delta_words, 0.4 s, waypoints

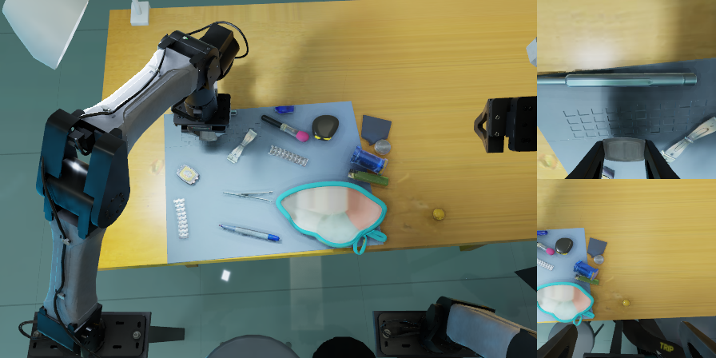R 349 543 275, -3 89 46, 100 1 3, 92. L -112 805 388, 0 100 -2, 100 0 -2, 37. Camera 839, 1 94 33, 100 -1 0

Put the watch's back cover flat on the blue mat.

R right 0 L left 2 down 6 away 1 tipaway 0 close 3
